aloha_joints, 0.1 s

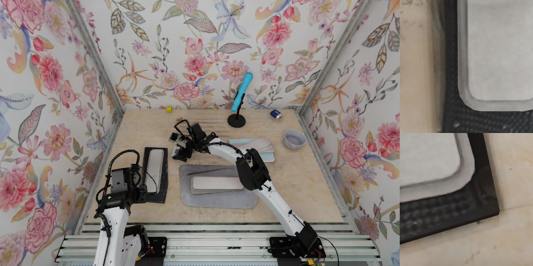R joints 41 158 134 -22 -30 -26, 447 198 16, 13 77 -62, 98 -18 -1, 84. L joints 12 41 30 -49 5 9, 191 328 93, 49 2 -87, 2 -100 -1, 39. Camera -124 67 863, 64 1 -77, 0 -100 -1
[0.210, 0.723, 0.518, -0.859, 0.089, 0.159, 0.42, 0.721, 2.757, 2.334, -0.376, -0.518, -0.452, 0.92]

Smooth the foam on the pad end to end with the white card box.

[0.210, 0.723, 0.518, -0.859, 0.089, 0.159, 0.42, 0.721, 2.757, 2.334, -0.377, -0.518, -0.452, 0.89]
